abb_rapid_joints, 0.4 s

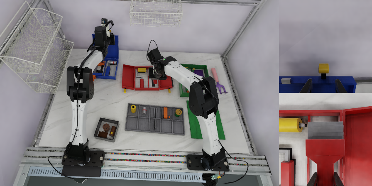R joints 31 132 112 -46 10 25, 481 -49 67, 41 5 -91, 7 -100 -3, 21. L joints -5 141 120 3 -3 -1, 706 250 185, 95 -4 -31, -4 -100 1, 32. Camera -110 45 853, 51 0 -86, 3 -100 2
T_ROB_R: MoveAbsJ [31.4,132.4,111.6,-46.0,10.0,25.3], vmax, fine, tool0;
T_ROB_R: g_MoveTo 21.4;
T_ROB_L: MoveAbsJ [-4.9,141.1,119.8,3.4,-3.2,-1.1], vmax, fine, tool0;
T_ROB_L: g_MoveTo 31.7;

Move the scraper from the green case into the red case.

T_ROB_R: MoveAbsJ [32.0,133.6,114.0,-46.3,11.5,26.5], vmax, fine, tool0;
T_ROB_R: g_MoveTo 0.0;
T_ROB_L: MoveAbsJ [-4.8,140.9,119.9,3.0,-3.2,-1.2], vmax, fine, tool0;
T_ROB_L: g_MoveTo 30.7;
